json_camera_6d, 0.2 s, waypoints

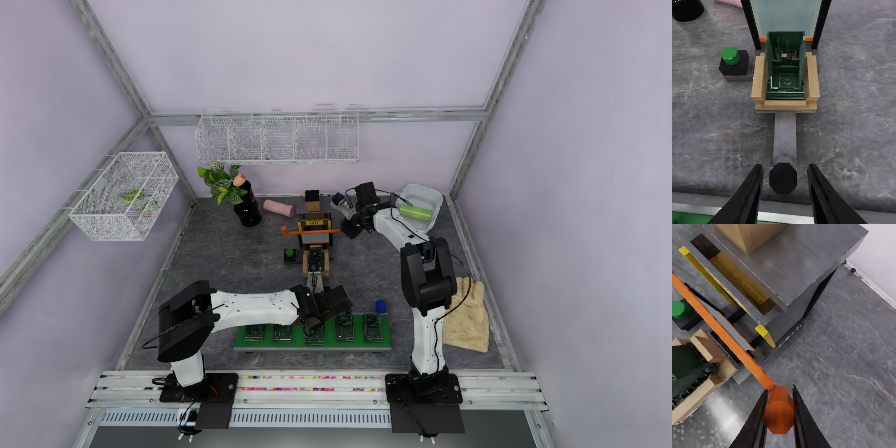R 29 11 969, -46 19 87, 66 -58 47, 18. L -64 211 864, -5 -10 99, 100 -3 5, 41. Camera 884, -2 -63 -77
{"right": {"position": [0.029, 0.011, 0.969], "rotation": [-0.595, -0.791, -0.144, 0.661, -0.583, 0.472], "gripper": 0.018}, "left": {"position": [-0.064, 0.211, 0.864], "rotation": [-0.030, -0.994, -0.101, 0.998, -0.035, 0.050], "gripper": 0.041}}

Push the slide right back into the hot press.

{"right": {"position": [0.031, -0.012, 0.933], "rotation": [-0.596, -0.796, -0.108, 0.668, -0.566, 0.483], "gripper": 0.000}, "left": {"position": [-0.062, 0.210, 0.863], "rotation": [-0.035, -0.994, -0.102, 0.998, -0.040, 0.046], "gripper": 0.040}}
